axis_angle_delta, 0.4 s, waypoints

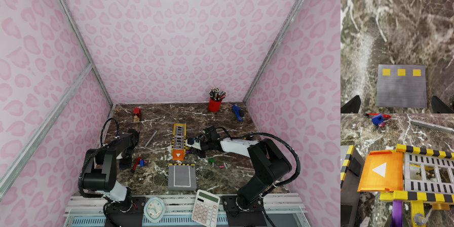R 266 -53 59, 4 76 -65, 100 -7 -2, 12. L 218 354 42, -9 41 -91, 98 19 -1, 88. Camera -122 59 876, 65 1 -76, -1 -100 -2

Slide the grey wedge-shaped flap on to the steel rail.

right position: 0.0 0.0 0.0; gripper: 1.0
left position: 0.6 0.6 -2.6; rotation: 0.11 -0.86 -0.51 0.4; gripper: 8.9
